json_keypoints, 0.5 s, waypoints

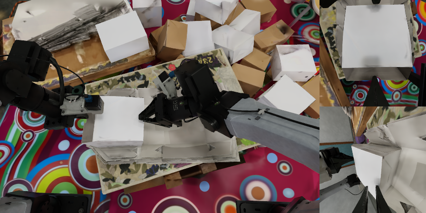R 247 57 100, -8 85 -51, 2 -51 -86, 17. L 243 224 104, 1 -37 -93, -100 -4 1, 0. Camera 93 2 615, 34 3 -94, 3 -100 -2
{"right": {"points": [256.6, -45.1, 161.7, 246.4, 67.0, 116.2, 247.2, 47.8, 84.1]}, "left": {"points": [242.1, 269.2, 215.0, 233.2, 223.8, 103.9, 253.1, 224.6, 103.7]}}

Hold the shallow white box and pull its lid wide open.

{"right": {"points": [258.4, -44.4, 183.4, 249.8, 68.4, 139.5, 251.0, 49.7, 107.0]}, "left": {"points": [243.0, 267.7, 215.4, 233.4, 223.8, 103.7, 253.4, 224.8, 103.4]}}
